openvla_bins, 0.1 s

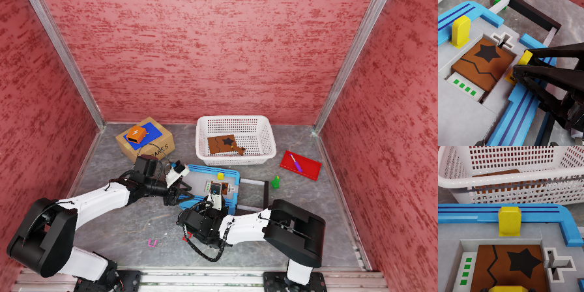R -8 182 851, 15 -52 84, 99 13 -9, 23. L -108 169 828, 86 23 45, 30 48 -82, 39. Camera 882, 1 -64 -77

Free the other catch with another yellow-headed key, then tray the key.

128 129 129 128 128 128 34 128 128 128 128 128 128 108
